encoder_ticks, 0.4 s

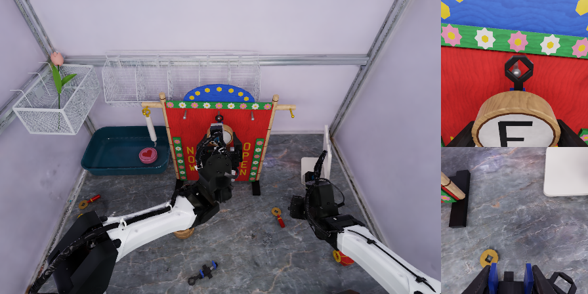R joints 11 68 34 -13 8 15, 321 -275 103, 68 -1 -73, -12 -99 -9, 38. L joints -51 103 73 33 -49 -3, 421 -5 325, 100 -3 3, -3 -100 9, 77. Camera -57 18 817, 66 -4 -75, -3 -100 2
2168,2824,2434,1896,2136,2218,38,1469,3215,2879,2424,1489,2015,77

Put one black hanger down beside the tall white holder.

2101,2990,2253,2546,2244,2118,25,1486,3228,2872,2421,1511,2017,64
